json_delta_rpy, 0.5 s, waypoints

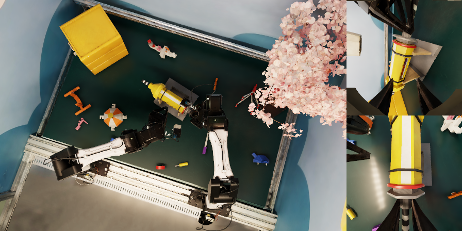R 373 -95 130, 14 51 -85, 97 -26 0, 22. L 331 19 152, 80 -24 -55, -58 -9 -81, 50. Camera 173 -67 1404, 12 4 -99, 30 -95 0

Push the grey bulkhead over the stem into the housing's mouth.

{"right": {"position": {"x": 4.2, "y": 12.1, "z": 0.7}, "rotation": {"roll": 0.7, "pitch": -0.6, "yaw": 0.5}, "grip": 0.00}, "left": {"position": {"x": 0.1, "y": 0.0, "z": 0.0}, "rotation": {"roll": 0.1, "pitch": 0.0, "yaw": 0.0}}}
